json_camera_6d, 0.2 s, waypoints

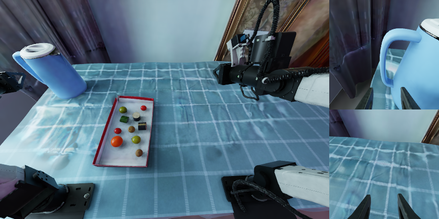R 221 -152 470, -20 -39 90, 98 -16 15, 40. L -605 -137 482, -11 -62 78, 99 -17 0, 39. Camera 462, 2 -60 -80
{"right": {"position": [0.221, -0.152, 0.470], "rotation": [-0.087, -0.908, -0.409, 0.976, -0.161, 0.150], "gripper": 0.040}, "left": {"position": [-0.605, -0.137, 0.482], "rotation": [-0.128, -0.768, -0.628, 0.986, -0.166, 0.002], "gripper": 0.039}}

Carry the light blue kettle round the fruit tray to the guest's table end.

{"right": {"position": [0.221, -0.152, 0.470], "rotation": [-0.092, -0.909, -0.406, 0.974, -0.167, 0.152], "gripper": 0.039}, "left": {"position": [-0.609, -0.142, 0.467], "rotation": [-0.073, -0.764, -0.641, 0.989, -0.139, 0.054], "gripper": 0.039}}
